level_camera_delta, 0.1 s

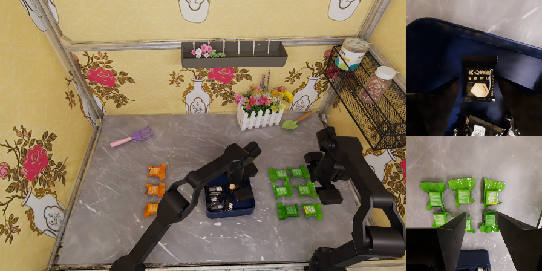R 388 772 389, 5 100 -1, 4 -1 -100, 44. L 115 881 450, 6 100 6, 35 3 -94, 58. Camera 898, -1 78 63, 100 1 0

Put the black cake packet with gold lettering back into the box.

R500500500500500500499 L500498500500500500499
